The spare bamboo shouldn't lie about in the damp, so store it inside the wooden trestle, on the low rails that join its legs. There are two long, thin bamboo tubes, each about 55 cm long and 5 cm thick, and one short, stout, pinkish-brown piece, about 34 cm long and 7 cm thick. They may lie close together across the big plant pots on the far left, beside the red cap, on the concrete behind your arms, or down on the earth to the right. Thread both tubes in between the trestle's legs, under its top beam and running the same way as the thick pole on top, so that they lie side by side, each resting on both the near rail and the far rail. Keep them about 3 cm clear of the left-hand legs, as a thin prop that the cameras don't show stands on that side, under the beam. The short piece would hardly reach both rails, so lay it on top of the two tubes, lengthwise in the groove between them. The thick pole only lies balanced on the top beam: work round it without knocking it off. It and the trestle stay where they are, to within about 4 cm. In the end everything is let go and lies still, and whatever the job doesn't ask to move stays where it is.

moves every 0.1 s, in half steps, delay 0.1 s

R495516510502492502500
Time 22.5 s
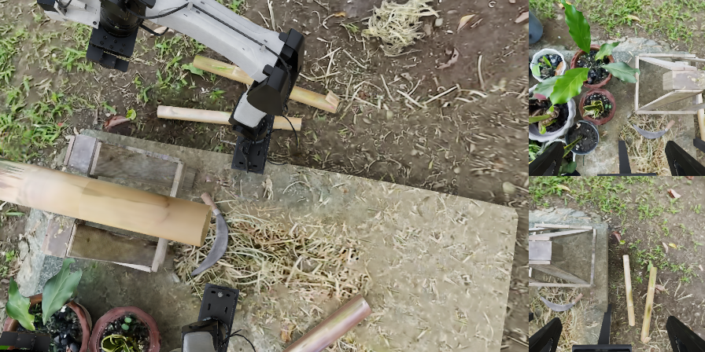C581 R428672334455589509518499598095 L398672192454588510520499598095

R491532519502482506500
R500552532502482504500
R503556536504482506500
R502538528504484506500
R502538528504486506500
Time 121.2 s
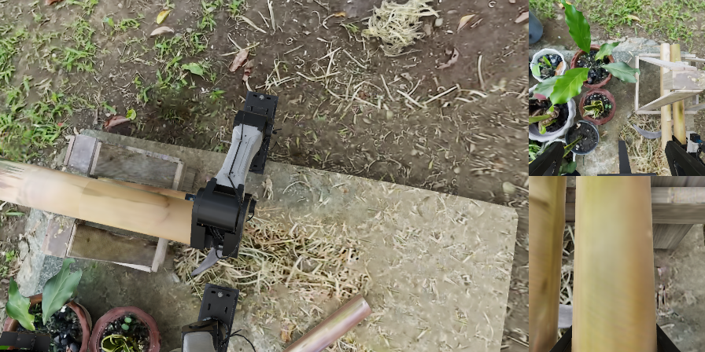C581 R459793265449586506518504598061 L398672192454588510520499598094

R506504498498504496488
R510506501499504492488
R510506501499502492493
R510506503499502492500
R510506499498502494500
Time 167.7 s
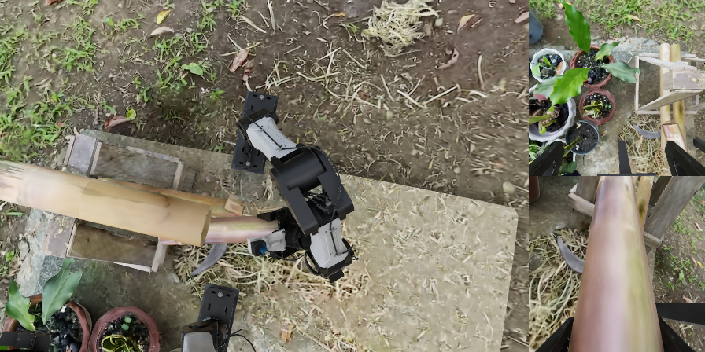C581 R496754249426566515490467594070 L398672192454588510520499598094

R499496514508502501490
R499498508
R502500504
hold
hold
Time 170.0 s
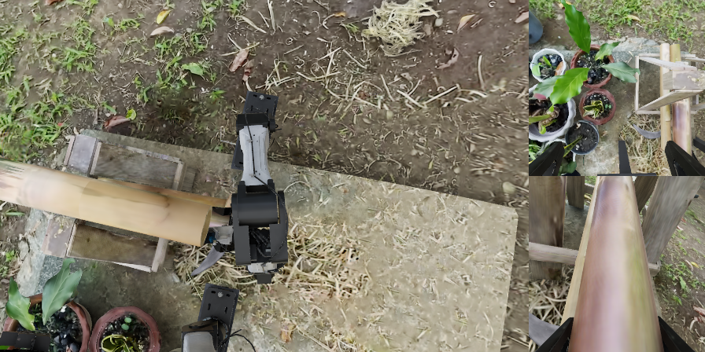C581 R460768255420552531519473594070 L398672192454588510520499598094

R439492459464492519490
R443486454460492521490
R448480446456492521490
R450476444456490521490
R452476446456492519490
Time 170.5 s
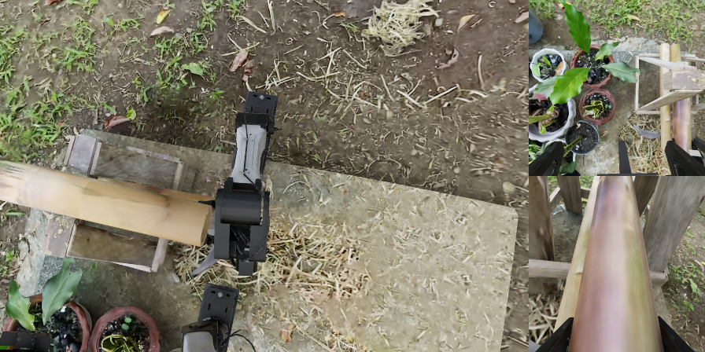C581 R452771258419552528520481596070 L398672192454588510520499598094

R454478448457492517490
R456480449457494517490
R460480449457494517490
R462480447459494515490
R464480449459496513490
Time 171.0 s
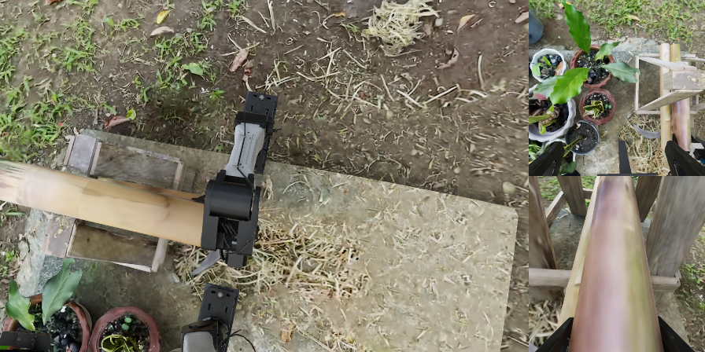C581 R447773260419554521518490598070 L398672192454588510520499598094

R467480453463498513490
R473480456465500511490
R477478460467502512490
R479478460469502512490
R477478464471502512490
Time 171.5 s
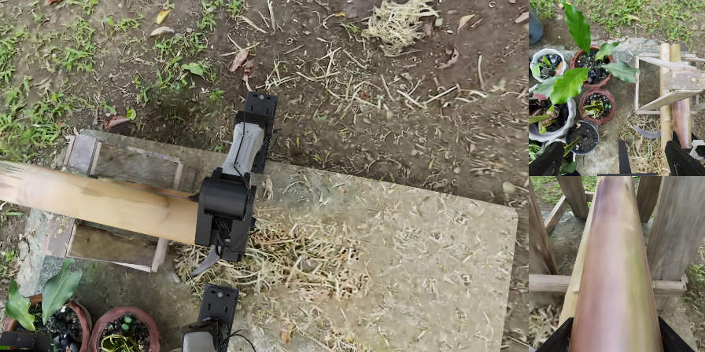C581 R445773262418554518518494598070 L398672192454588510520499598094

R476480468471502510490
R478480466471502510490
R479478462471502510490
R481478458473502510490
R483478457473502510490
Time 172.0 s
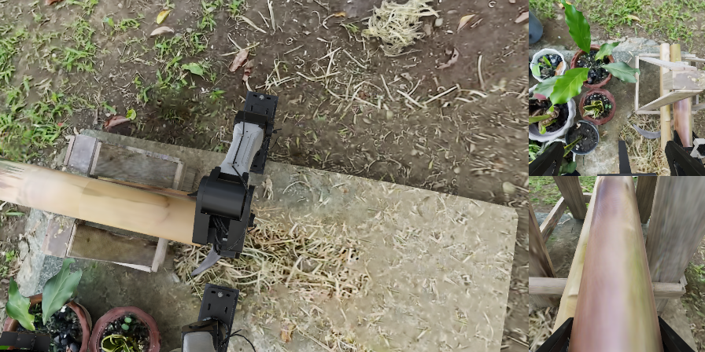C581 R444773263417554518518495598070 L398672192454588510520499598094

R483478457473502510490
R483478457473502510490
R483480457473502510490
R487482463477500510490
R490488471483500509490
R493490479489500507490
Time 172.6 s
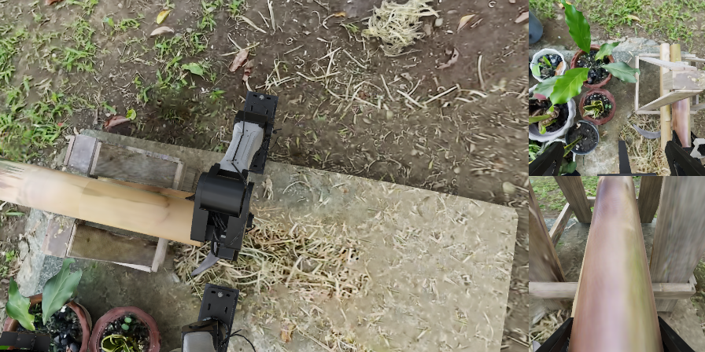C581 R443772260417554514519503598070 L398672192454588510520499598094

R495492488494500506490
R494492494
R496494498
R498494500
R498496504
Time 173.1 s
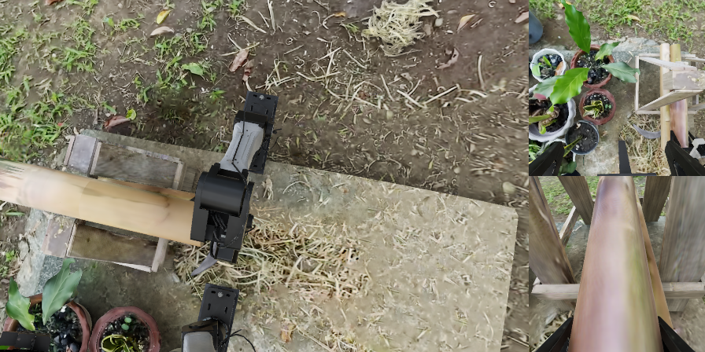C581 R442772257416553512519508598070 L398672192454588510520499598094

R500496504
hold
hold
hold
hold
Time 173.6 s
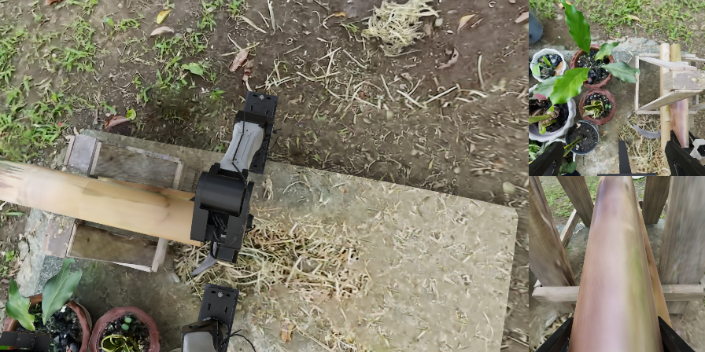C581 R442771258415552512519508598070 L398672192454588510520499598094

hold
R502508504
R502514504
R502520506
R501526508
R501526508
R503528510
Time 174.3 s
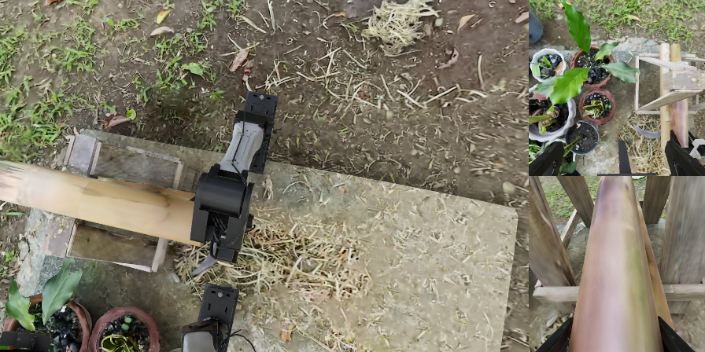C581 R442772258415552512519509598070 L398672192454588510520499598094

R501528508
R502530506
R502530506
R502524504
R502518504
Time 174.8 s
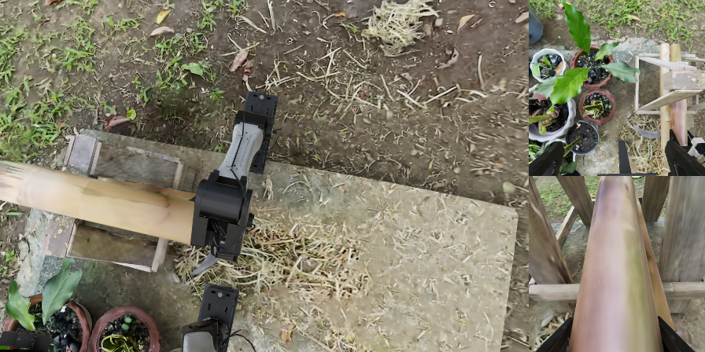C581 R442774258415552512519508598070 L398672192454588510520499598094

R502516504
R502516504
R502514506
R502508504
hold
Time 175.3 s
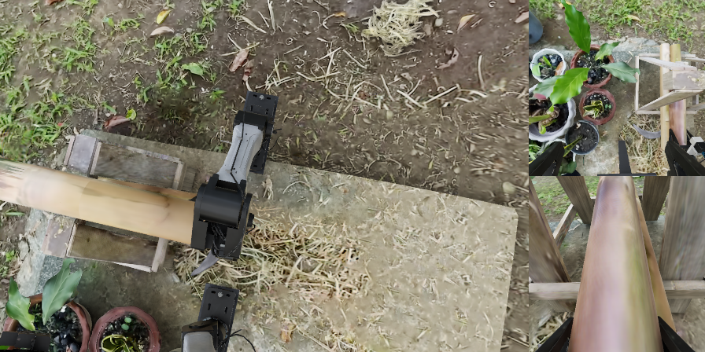C581 R442776259415552512519508598070 L398672192454588510520499598094

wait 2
R502504502500500496490
R502508502
R502506502
R502506500
R502506502
R502506502
R502506500500500496507
R502506500
R502506502
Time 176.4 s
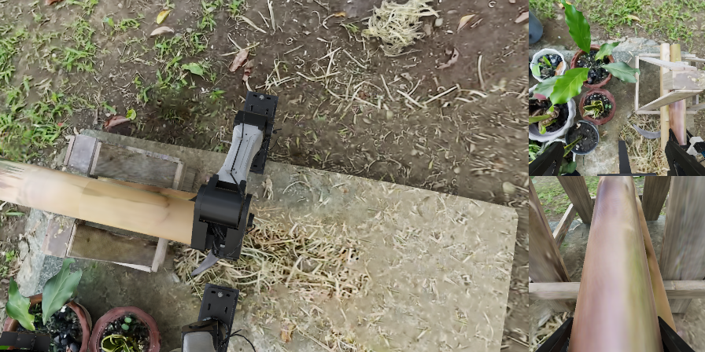C581 R442776258415552512519508598070 L398672192454588510520499598094

R502506500
R502506500
R502506500500500496514
R502506500
R502506500500500496495
R502506500500500496487
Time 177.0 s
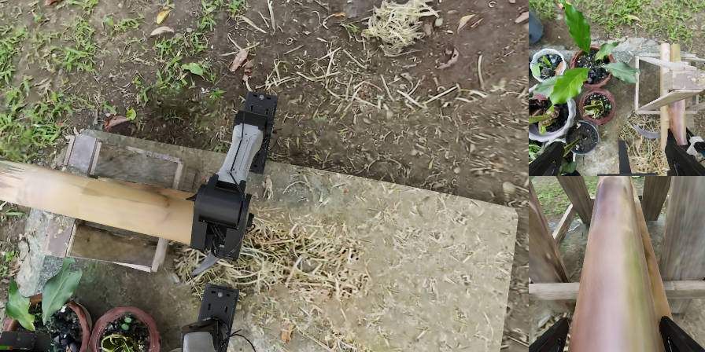C581 R442776258415552512519508598083 L398672192454588510520499598094

R504506500500500496493
R504506500
R502506500
R502506498
R502504498498500496517
R502504500498500496517
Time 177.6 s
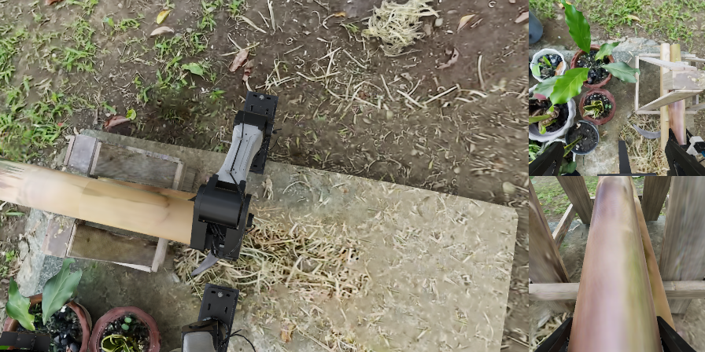C581 R442776258415552512519508598075 L398672192454588510520499598094

R502504500498500498509
hold
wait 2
R504490502
R508482501
R514472505502500500500
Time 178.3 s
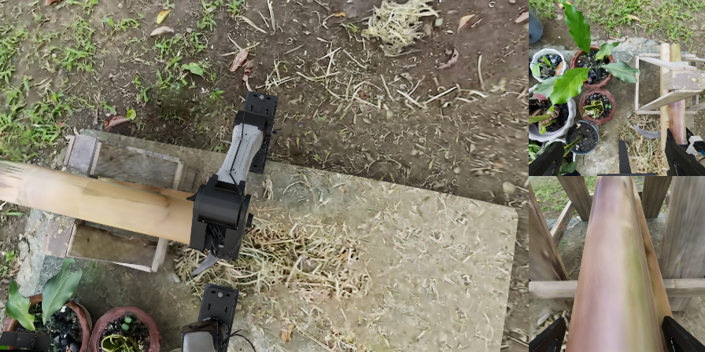C581 R442777259416553513519507598087 L398672192454588510520499598094

R516464507502502500500
R520460503504502500500
R522464506510504499500
R527468512514504497500
R531468514516504497500
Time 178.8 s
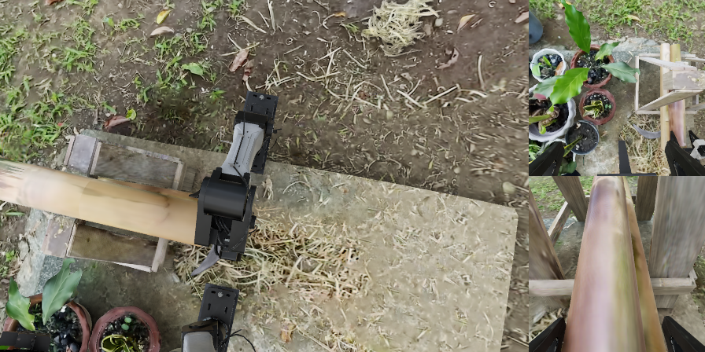C581 R445773260417554516521503598087 L398672192454588510520499598094

R541466515516502495500
R549464516519502493500
R561470515521500491500
R569474511523498492500
R576482510527496492500
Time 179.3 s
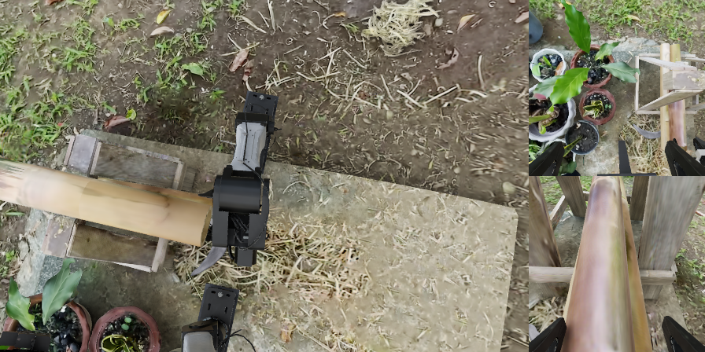C581 R453769260419555520519493598087 L398672192454588510520499598094

R576486510533498490500
R573484511539498491500
R567478517543500493500
R544474523536502497500
R531472516530500498500
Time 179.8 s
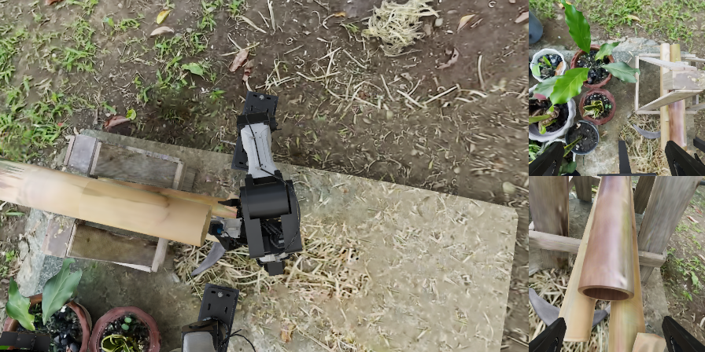C581 R468768255421557523513479597087 L398672192454588510520499598094

R521472510524500500500
R522474498518498499500
R521478493514496499500
R514482503514496501500
R516478501516496499500
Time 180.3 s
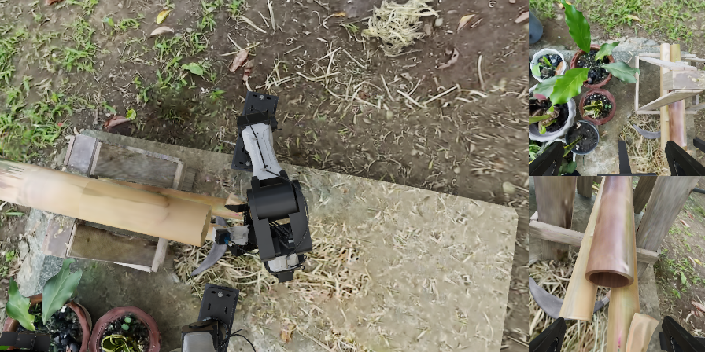C581 R472766253422557526511472595087 L398672192454588510520499598094

R523470494516496499500
R521474493514496499500
R514478503514498501500
R505484514514500501500
R503486516514500501500
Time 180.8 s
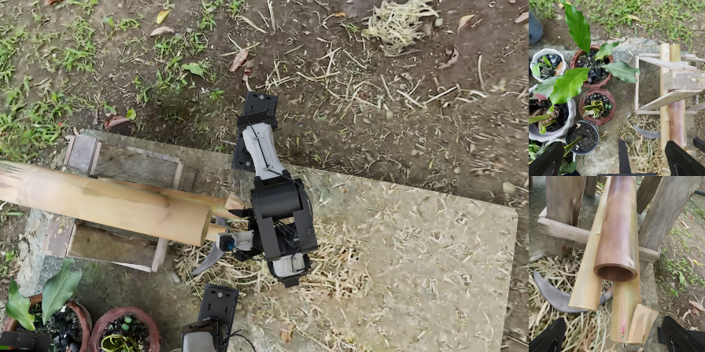C581 R475764250422557526510470595087 L398672192454588510520499598094

R503488512512500503500
R501488510510498503500
R501490508508498503500
R501492508
R500496504
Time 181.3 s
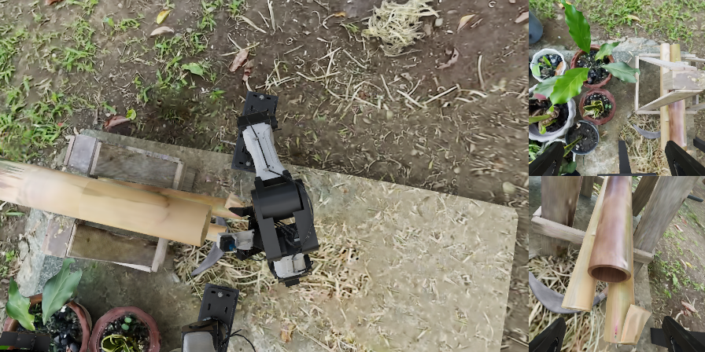C581 R475763252422556529510465593087 L398672192454588510520499598094

hold
hold
hold
hold
hold
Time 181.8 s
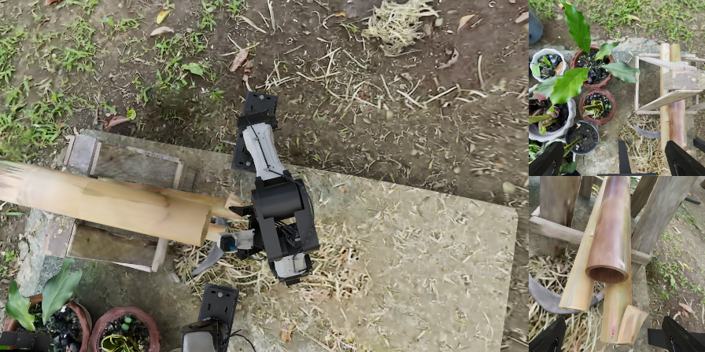C581 R475762252422555529510464593087 L398672192454588510520499598094

hold
hold
hold
hold
hold
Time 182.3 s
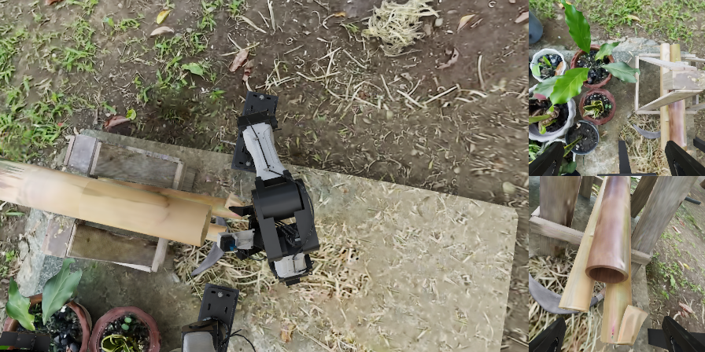C581 R475762252422555529510464593087 L398672192454588510520499598094

hold
hold
hold
hold
hold
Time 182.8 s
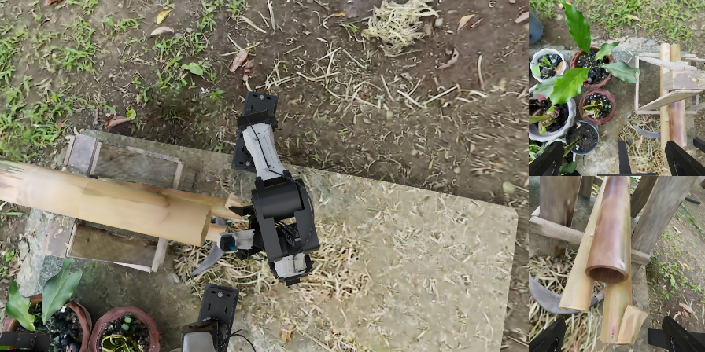C581 R475762252422555529510464593087 L398672192454588510520499598094

hold
hold
hold
hold
hold
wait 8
done
